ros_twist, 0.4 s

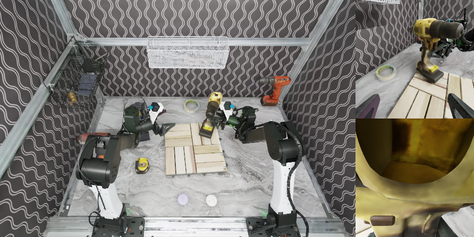R 495 -96 137, 45 89 -5, 89 -45 3, 47. L 430 119 185, 49 -86 -16, -87 -49 2, 90. Camera -134 75 876, 63 0 -78, 0 -100 0

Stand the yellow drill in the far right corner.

right_twist: {linear: {x: 0.017, y: -0.050, z: 0.023}, angular: {x: 0.01, y: -0.07, z: -0.15}}
right_gripper: {position: 0.003}
left_twist: {linear: {x: 0.000, y: 0.000, z: 0.000}, angular: {x: 0.00, y: 0.00, z: 0.00}}
left_gripper: {position: 0.090}
